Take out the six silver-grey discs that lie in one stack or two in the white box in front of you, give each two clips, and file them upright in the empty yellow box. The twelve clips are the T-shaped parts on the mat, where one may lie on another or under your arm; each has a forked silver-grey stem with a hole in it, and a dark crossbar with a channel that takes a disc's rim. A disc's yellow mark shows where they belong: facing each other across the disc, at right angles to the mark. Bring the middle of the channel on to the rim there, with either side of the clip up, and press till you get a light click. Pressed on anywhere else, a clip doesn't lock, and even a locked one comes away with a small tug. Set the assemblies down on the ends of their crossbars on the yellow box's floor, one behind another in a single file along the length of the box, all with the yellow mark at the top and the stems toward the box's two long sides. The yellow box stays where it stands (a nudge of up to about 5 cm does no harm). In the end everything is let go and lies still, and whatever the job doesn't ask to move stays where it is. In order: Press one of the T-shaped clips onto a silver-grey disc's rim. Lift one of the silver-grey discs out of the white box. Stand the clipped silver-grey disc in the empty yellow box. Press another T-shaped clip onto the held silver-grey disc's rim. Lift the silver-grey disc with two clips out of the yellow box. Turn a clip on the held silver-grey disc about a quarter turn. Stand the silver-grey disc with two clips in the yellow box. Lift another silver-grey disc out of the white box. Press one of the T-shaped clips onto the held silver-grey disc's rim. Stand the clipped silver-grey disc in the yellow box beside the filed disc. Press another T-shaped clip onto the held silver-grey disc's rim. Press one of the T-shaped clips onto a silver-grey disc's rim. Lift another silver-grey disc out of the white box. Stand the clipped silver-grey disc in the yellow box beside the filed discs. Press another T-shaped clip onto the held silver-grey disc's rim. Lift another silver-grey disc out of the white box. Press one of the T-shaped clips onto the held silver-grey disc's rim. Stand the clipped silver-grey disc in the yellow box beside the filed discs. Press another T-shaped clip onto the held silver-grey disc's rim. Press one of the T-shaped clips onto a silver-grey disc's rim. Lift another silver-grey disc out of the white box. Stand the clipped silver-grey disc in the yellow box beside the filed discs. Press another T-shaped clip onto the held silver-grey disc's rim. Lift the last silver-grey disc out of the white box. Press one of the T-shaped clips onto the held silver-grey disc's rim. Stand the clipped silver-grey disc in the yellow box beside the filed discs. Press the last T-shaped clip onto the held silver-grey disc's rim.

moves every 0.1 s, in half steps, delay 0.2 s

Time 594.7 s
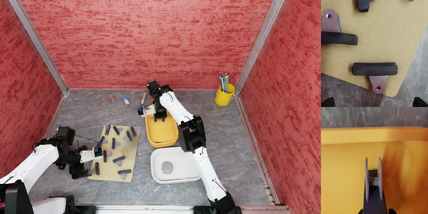C551 R500714402496598520487480597018 L420710330531595509532498405078

R498416512516500506500
R503408488515510511500
R507400465514522513500
R515412413505548517540
R510424387502570525540
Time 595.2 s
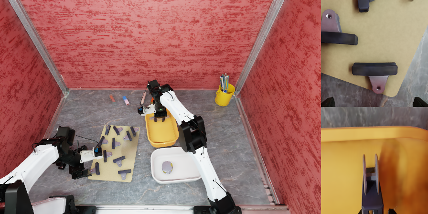C551 R501711400496598520489480597018 L420710330531595509532498405078

R503446366499590529529
R498460359496602530509
R499468361495610528505
R505474359494616527500
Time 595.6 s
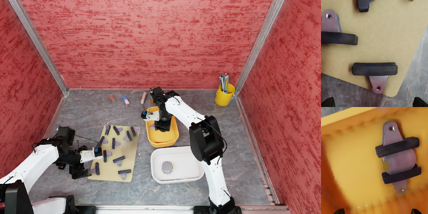C551 R506705378498599515521485597063 L420710330531595509532498405078

R509476355492614523500
R510478352491612519500
R511480363494604516500
R511484369494596511500
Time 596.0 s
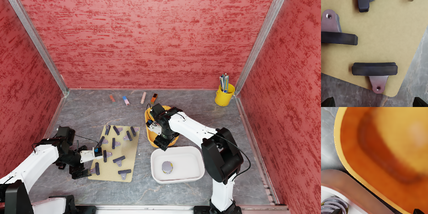C551 R509704353499599510567493574065 L420710330531595509532498405078

R510486402495572509500
R508486433499554507500
R506486469500534504500
R506488484502522504500
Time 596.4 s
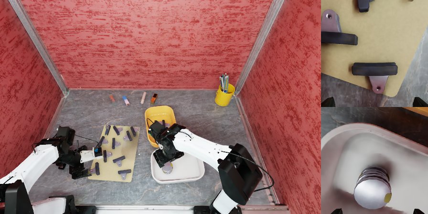C551 R510703333498600507590499543065 L420710330531595509532498405078

R504488494503512503500
R502488495505506502500
R503486497
R501486497
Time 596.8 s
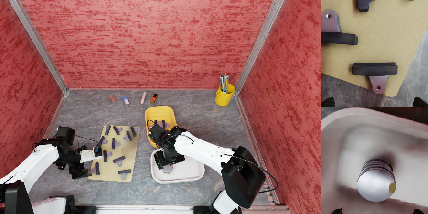C551 R510703331499600506594500533065 L420710330531595509532498405078

R502488499
R503494501
hold
hold
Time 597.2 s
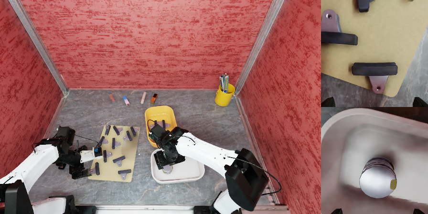C551 R510701330496600508595501532065 L420710330531595509532498405078

hold
hold
R497500528501484497500
R493498555502468499500
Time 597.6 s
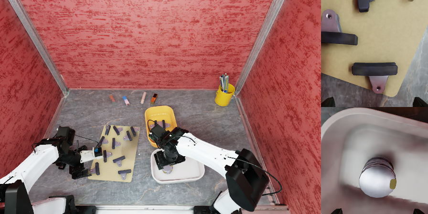C551 R510701330497600508595501532065 L420710331531595509532498405078

R485496596502442499500
R477494629503424503500
R467494642506402504500
R464494639507386506500
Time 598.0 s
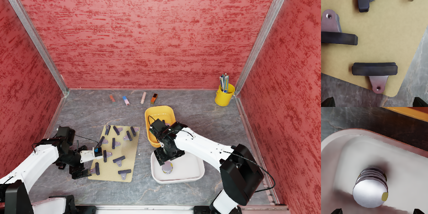C551 R510701339498600508589498545065 L420710331531595509532498405078

R464496633509382505500
R465498631508384503500
R470504628508388503500
R474510627507392501500
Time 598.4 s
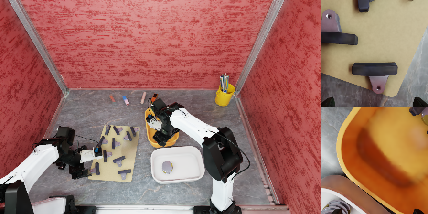C551 R506700362493599511559495580065 L420710331531595509532498405078

R480516615506402499500
R482520606504414500500
R484520574503434501500
R487520551501450502500
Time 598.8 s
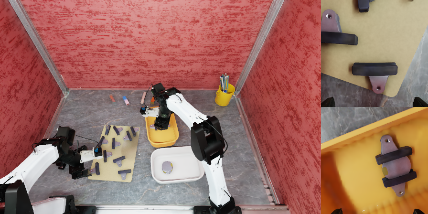C551 R502700384488598514516488598065 L420710331531595509532498405078

R494518518494468502500
R495514504493480505500
R498516496492488506500
R499516498492494506500
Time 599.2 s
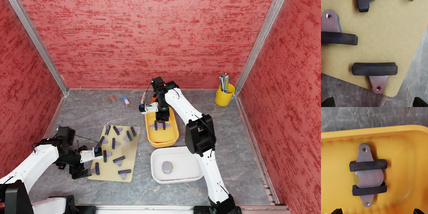C551 R501701393486598516494483598065 L420710331531595509532498405078

R497516499492496506500
R498516501493498505500
R499514503493498505500
R496512502
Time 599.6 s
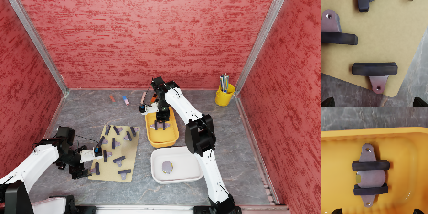C551 R501701393485598514491485598065 L420710331531595509532498405078

R496506502
hold
R497496499
R498496501
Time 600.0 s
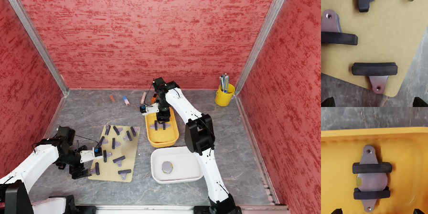C551 R501703393484598511490488599065 L420710331531595509532498405078

hold
hold
hold
hold
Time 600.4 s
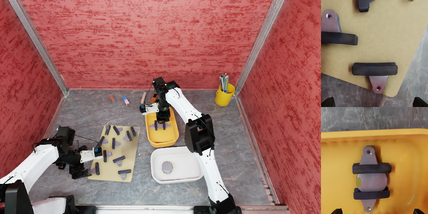C551 R501703393483598511490487599065 L420710331531595509532498405078

hold
R503518501497504499500
R505534502494508501500
R505562502488508498500
R504588500484508498500
R504594500482506499500
R504586500485506500500
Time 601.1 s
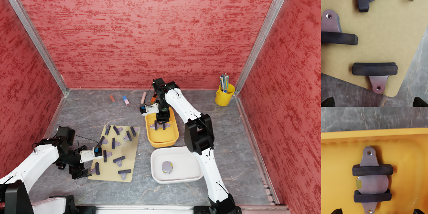C551 R501706393484598509491490599065 L420710331531595509532498405078

R504560500489504500500
R503540501494504501500
R503528501
R503522501
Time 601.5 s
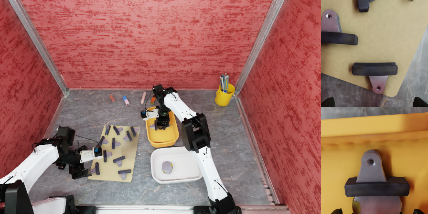C551 R501718393485599502492497600065 L420710331531595509532498405078

R502518499
R504516498
R505516496
R505514496
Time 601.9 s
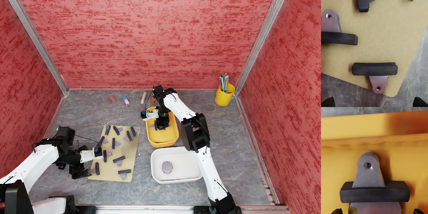C551 R501720394485599502492496600065 L420710331531595509532498405078

R505514496
R505512496
R504508498
R502506499
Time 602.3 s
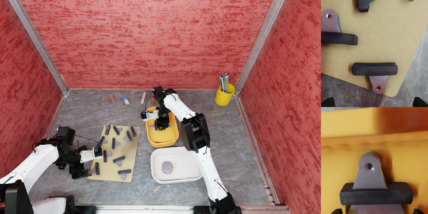C551 R501721393485599502493497600065 L420710331531595509532498405078

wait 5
R499504498
hold
hold
R498498501500500500476
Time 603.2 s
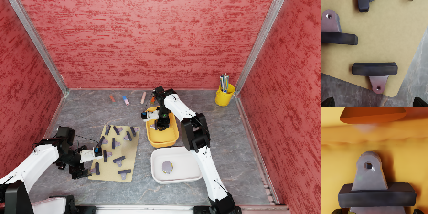C551 R502722393485599501494498600065 L420710331531595509532498405078

R498498501500500500477
R498498501500500500487
R498498501500500500492
R498498501500500500493
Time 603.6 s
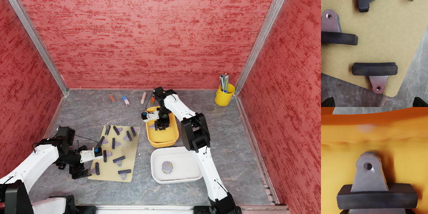C551 R502722393485599501494498600050 L420710331531595509532498405078

R498498501500500500493
hold
hold
hold
hold
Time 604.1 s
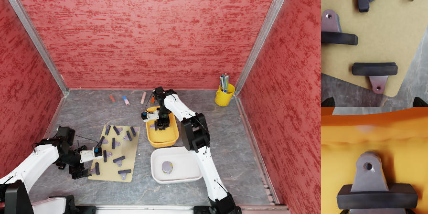C551 R502722393485599500494499600050 L420710331531595509532498405078

R499490503
R499482503503500501490
R499466503505500502490
R501452502508498503490
R501436502511500504490
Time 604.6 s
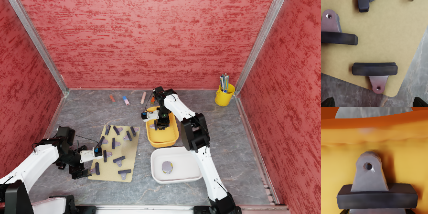C551 R501722393485599500494499600050 L420710331531595509532498405078

R499422503511498506490
R499422503511498506490
R499426503511498506490
R496430506513498505490
R496434506513498505490
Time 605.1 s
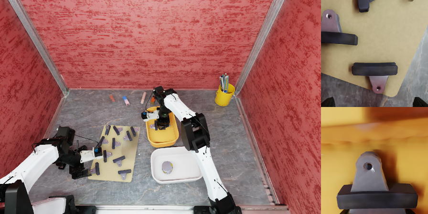C551 R502721393485599500494499600050 L420710331531595509532498405078

R496436506513498505490
R497438508513500505490
R498444505511500504490
R499464503506500504490
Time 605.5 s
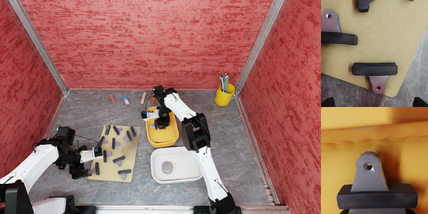C551 R502718393484599502494498600050 L420710331531595509532498405078

R502488499
R501508497
R501512497
R501512497
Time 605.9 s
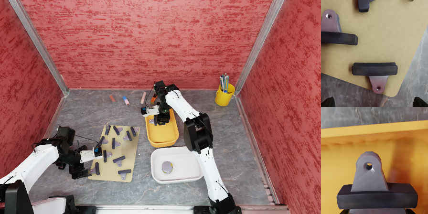C551 R501711394482598506494492600050 L420710331531595509532498405078

R501512497
R502512499
R500508500
R501506502
R501506502
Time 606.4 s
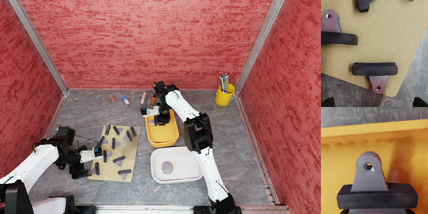C551 R501712394482598506494493600050 L420710331531595509532498405078

R501506502
R501506502
R501506502
R501506502
R500506500
R500506500
R500506500
R500506500
R498490501503500501490 L509494501503500503500
R498474501505500502490 L518486501506498508500
R498450501510500502490 L530476504512498512500
R500428500513500505490 L534468509516494517500
R500404500518500506490 L532462519523486518500
R501380497521500508490 L528460529528478520500
